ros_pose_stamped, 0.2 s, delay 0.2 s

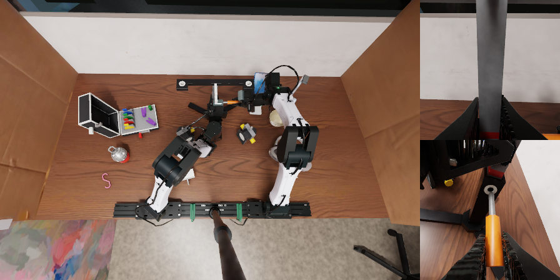R 483 -96 155, 16 87 -47, 94 2 35, 15. L 477 2 202, 99 2 14, 2 -100 0, 20. Camera 26 39 902, 33 -2 -94, 0 -100 2
right_pose: {position: {x: 0.4833, y: -0.0964, z: 0.1555}, orientation: {x: -0.532, y: -0.670, z: -0.456, w: 0.243}}
right_gripper: {position: 0.0154}
left_pose: {position: {x: 0.4773, y: 0.0023, z: 0.2017}, orientation: {x: -0.654, y: -0.006, z: -0.756, w: 0.006}}
left_gripper: {position: 0.0199}

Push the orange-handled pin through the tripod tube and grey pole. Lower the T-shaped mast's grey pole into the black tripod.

right_pose: {position: {x: 0.4828, y: -0.0843, z: 0.1549}, orientation: {x: -0.535, y: -0.669, z: -0.454, w: 0.248}}
right_gripper: {position: 0.0000}
left_pose: {position: {x: 0.4773, y: 0.0021, z: 0.2020}, orientation: {x: -0.654, y: -0.006, z: -0.756, w: 0.006}}
left_gripper: {position: 0.0164}
